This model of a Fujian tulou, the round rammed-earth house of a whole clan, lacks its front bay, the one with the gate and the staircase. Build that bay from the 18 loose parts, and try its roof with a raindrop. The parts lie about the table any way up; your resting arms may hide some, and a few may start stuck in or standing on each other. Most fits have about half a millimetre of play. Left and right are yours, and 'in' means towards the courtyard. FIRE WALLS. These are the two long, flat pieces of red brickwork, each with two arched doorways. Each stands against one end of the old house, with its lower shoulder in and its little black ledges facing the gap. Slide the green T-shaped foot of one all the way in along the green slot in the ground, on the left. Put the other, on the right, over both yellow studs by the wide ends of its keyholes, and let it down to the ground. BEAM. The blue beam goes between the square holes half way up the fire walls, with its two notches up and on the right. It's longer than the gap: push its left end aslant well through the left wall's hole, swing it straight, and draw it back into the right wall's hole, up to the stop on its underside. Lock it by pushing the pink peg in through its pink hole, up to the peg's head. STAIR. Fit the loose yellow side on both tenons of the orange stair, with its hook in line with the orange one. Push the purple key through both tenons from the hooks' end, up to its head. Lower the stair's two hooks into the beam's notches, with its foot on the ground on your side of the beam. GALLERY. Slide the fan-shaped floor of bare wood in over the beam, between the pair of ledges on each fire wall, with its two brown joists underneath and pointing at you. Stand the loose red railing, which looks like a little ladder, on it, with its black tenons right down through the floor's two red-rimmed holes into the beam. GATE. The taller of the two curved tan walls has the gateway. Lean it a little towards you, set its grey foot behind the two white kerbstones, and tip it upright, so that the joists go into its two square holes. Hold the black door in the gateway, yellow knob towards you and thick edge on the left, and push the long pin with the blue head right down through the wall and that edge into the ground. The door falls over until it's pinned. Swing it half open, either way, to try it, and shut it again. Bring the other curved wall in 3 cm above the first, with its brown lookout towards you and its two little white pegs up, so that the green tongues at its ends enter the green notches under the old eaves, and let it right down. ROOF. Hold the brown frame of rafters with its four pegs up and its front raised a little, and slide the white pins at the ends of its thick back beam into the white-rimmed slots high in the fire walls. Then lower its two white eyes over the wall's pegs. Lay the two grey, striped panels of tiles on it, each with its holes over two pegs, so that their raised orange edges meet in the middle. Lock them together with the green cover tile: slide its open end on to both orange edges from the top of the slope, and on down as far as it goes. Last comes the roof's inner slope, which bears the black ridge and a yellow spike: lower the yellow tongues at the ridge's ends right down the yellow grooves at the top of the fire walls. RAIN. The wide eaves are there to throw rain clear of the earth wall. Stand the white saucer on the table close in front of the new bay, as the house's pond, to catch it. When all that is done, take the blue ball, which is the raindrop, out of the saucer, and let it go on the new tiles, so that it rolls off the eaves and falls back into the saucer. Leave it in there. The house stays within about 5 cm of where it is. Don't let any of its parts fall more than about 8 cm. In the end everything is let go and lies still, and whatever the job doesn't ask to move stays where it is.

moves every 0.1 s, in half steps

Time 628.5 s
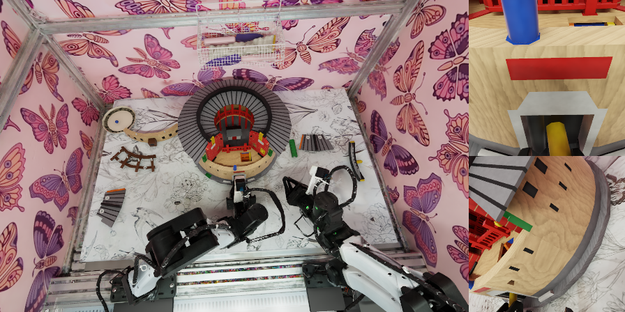C563 R540689324457534583571570508019 L500707329490526596600502510024

L504484465
L506482472
L502486477
L501488481
L501488479
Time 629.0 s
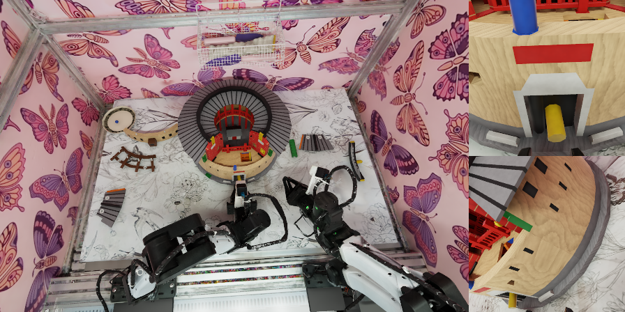C563 R540689324457534583571570508019 L501706324491527596600503509024

L504486478
L502484477
L502486477499502497500
L499488485
L500490489
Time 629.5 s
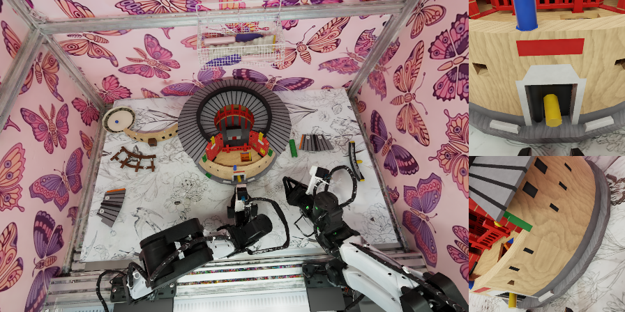C563 R540689324457534583571570508019 L501705321492527596600502508024

L501490496
L501490496
L501490496
L501490496
L503492497
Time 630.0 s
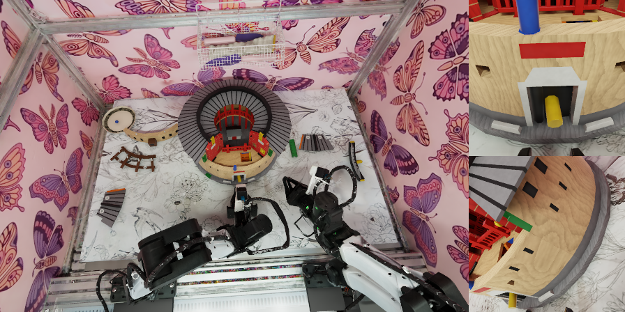C563 R540689324457534583571570508019 L501704321492527596600501508024

L503496497
hold
hold
hold
hold
